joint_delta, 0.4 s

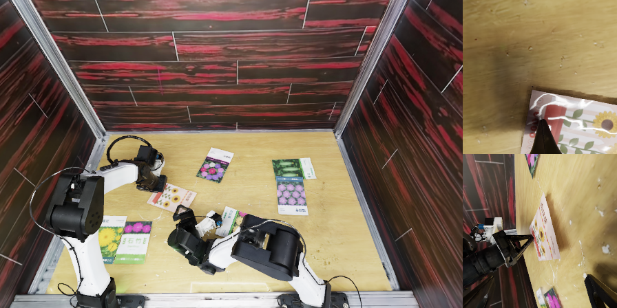R joints 69 120 55 34 42 111, 271 107 63, 85 37 -38, -34 -16 -93, 95. L joints -10 115 73 -29 0 0, 423 233 18, 30 -5 -95, -17 -99 0, 0. Camera -115 -64 883, 63 0 -77, -1 -100 -1

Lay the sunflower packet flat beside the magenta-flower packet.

R485552514556502487501 L500506453558500503500
